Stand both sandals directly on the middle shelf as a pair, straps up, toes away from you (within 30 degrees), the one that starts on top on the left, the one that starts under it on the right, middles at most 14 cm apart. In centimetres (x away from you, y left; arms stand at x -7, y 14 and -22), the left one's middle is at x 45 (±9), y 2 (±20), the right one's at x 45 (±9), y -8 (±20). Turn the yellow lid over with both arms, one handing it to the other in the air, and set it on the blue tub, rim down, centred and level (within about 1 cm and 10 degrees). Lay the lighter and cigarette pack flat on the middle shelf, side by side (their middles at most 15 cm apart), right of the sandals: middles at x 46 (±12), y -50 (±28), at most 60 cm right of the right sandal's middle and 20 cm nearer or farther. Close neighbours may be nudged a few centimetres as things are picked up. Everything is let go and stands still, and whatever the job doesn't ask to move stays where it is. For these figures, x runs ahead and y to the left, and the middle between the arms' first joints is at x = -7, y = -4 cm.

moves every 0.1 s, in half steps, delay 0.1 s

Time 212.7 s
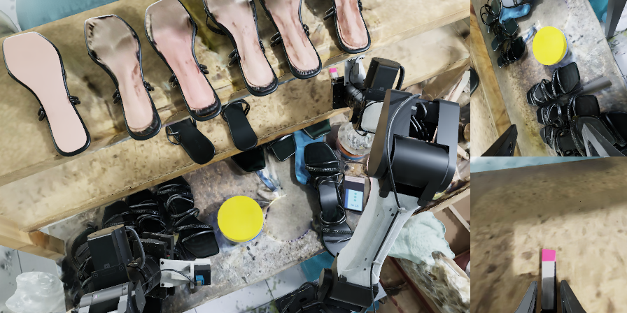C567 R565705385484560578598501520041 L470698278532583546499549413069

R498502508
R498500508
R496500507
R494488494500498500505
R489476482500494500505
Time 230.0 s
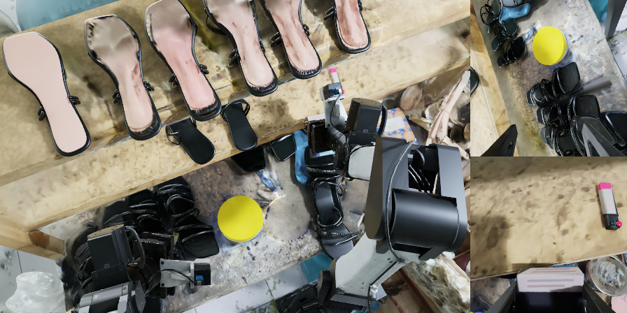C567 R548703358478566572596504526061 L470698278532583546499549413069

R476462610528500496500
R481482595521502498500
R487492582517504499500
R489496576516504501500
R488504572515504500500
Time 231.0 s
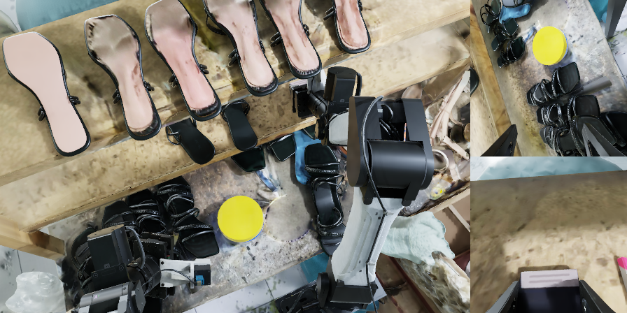C567 R542704382476555580596501528061 L470698278532583546499549413069

R501506511503504499521
R501504511503504499512
R500496513
R502494513
R503494511
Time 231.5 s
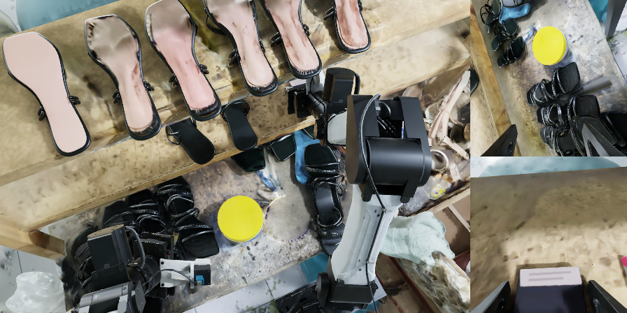C567 R542705382477556579596501528080 L470698278532583546499549413069

R501486496504500501500
R500476481502496501500
R504470472
R508464469500500500500
R509456478
R513452485506500500500
R513460493506500500500
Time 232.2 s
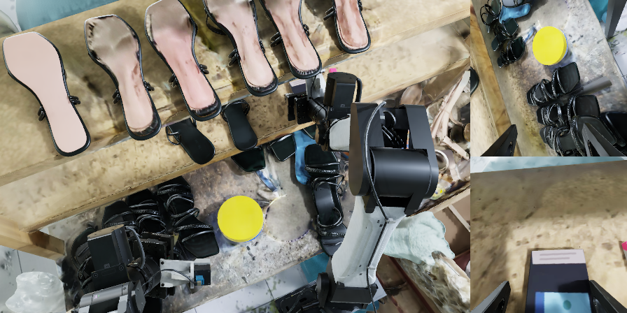C567 R541702375475559577596503529080 L470698278532583546499549413069

R511470499507500498500
R508478502507500498500
R507478504507500498500
R506476506509500499500
R508474509509500499500
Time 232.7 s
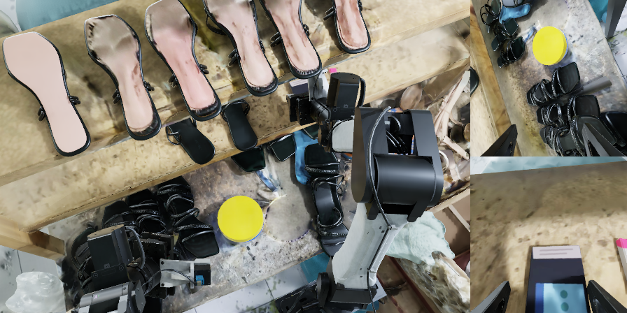C567 R542702374475559577596503529080 L470698278532583546499549413069

R508474509509500499500
R508474509509500499500
R508474509509502499500
R508474509509502499500
R508474509509502499500
R508474509509502499500
R508474509509502499500
R508476509509502499500
R508480507506502500500
R506488506
R505492506
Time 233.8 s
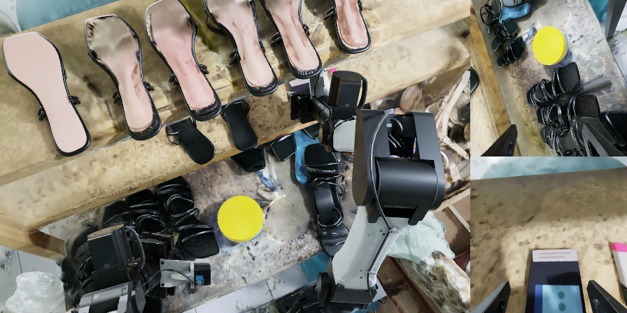C567 R542700375475558578596502529080 L470698278532583546499549413069

R503494505
R503494505
R503494505
R503494505
R503494505
R503494505
R503494505
R503494505
R503494505
R501494504
R501496503
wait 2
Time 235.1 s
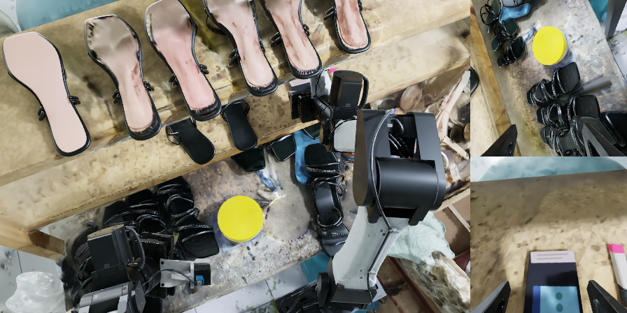C567 R543699375476557579596502529080 L470698278532583546499549413069

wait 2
R507498479
R512498455
R519496431
R520490422
R517486426
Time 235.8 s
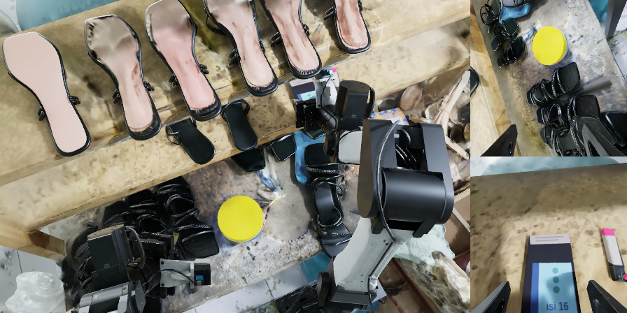C567 R546699365477557579596502526080 L470698278532583546499549413069

R514482427504494499510
R512482435503494499510
R508486442500494500506
R505490451497494501500
R498504460495494503500
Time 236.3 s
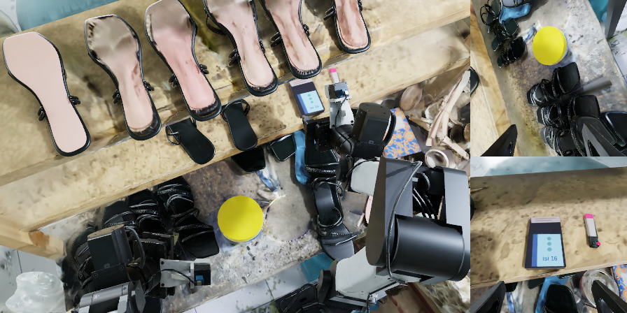C567 R551692354478553582596499526090 L470698278532583546499549413069

R495514461491494501505
R495516463491494503505
R496514465491496503500
R497512468491496501500
R495514469491496501500
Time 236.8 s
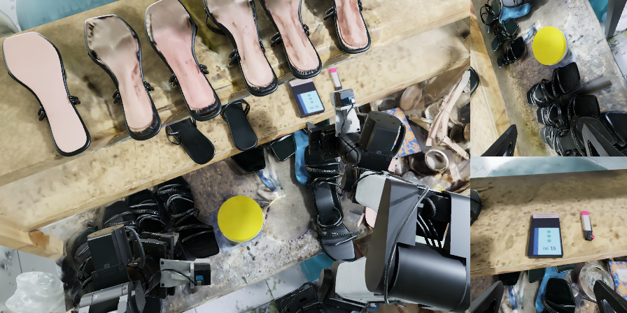C567 R552690349478553582596499527094 L470698278532583546499549413069

R497516470491496503500
R497516470491496503500
R496516474491496503500
R492516479491496503500
R490518484491496503500
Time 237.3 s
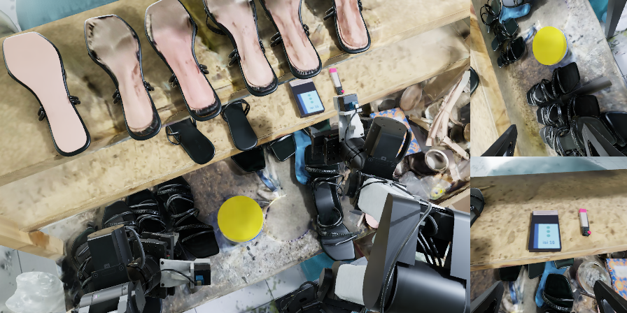C567 R553689346478553582596499527094 L470698278532583546499549413069

R490520486491496503500
R491520487491496503500
R491520487492496504500
R491518487492496504500
R491518489492498504500
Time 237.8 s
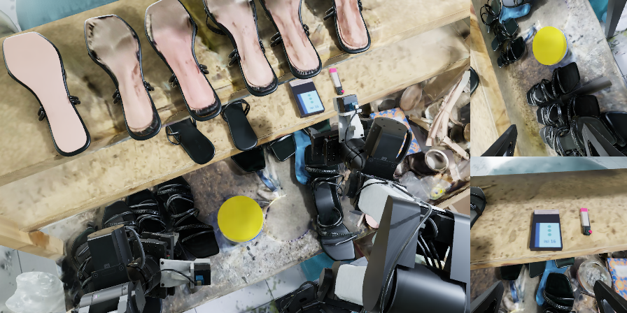C567 R553690346477554581596500528094 L470698278532583546499549413069

R493518489493498502500
R493518489493498502500
R493518489493498502500
R492516491493498502500
R492516491493498502500
R492514491493498502500
R494514492493498502500
R494514492493498502500
R494514492493498502500
R494514494495498503500
R494514494495498503500
R494514494495498503500
R494512494495498503500
R494512494495498503500
R494512494495498503500
R494512494495498503500
R494512494495498503500
R494512494
R495510494
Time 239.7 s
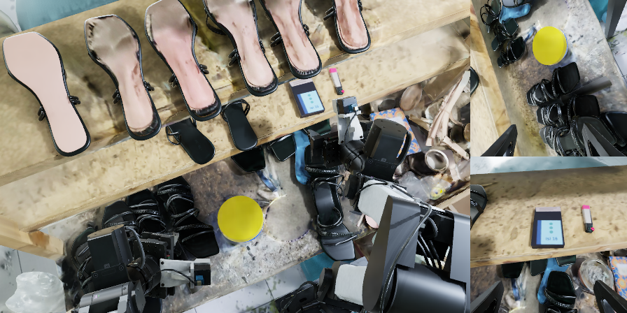C567 R552691345476555580596501528094 L470698278532583546499549413069

R497508497
R499506497
R499506497
R499506497
R498506499
R498504499
R501504498
R501504498
R500504500
R498504499
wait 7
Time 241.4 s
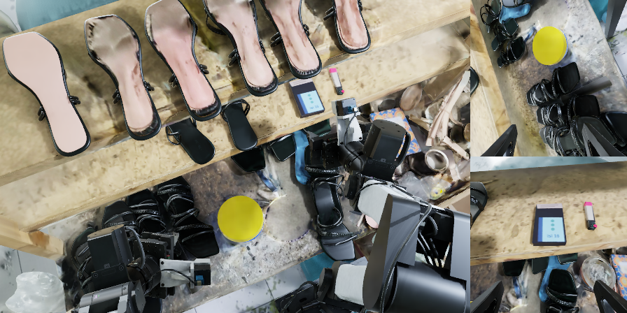C567 R552692344476556579596502528094 L470698278532583546499549413069

hold
hold
hold
hold
hold
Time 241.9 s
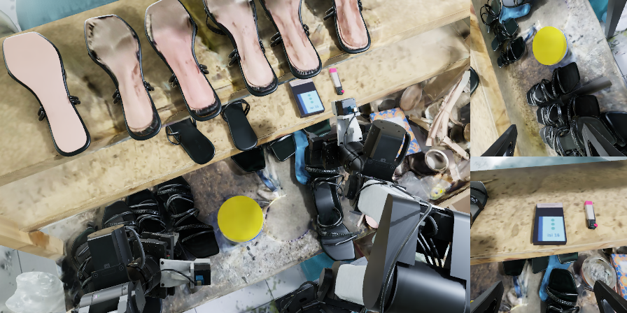C567 R552692344476556579596502528094 L470698278532583546499549413069

hold
hold
hold
hold
hold
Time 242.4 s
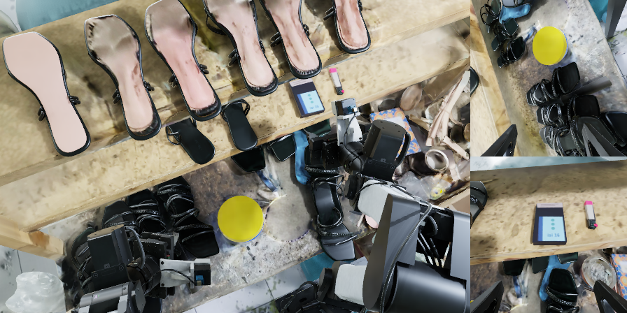C567 R552692344476556579596502528094 L470698278532583546499549413069

done
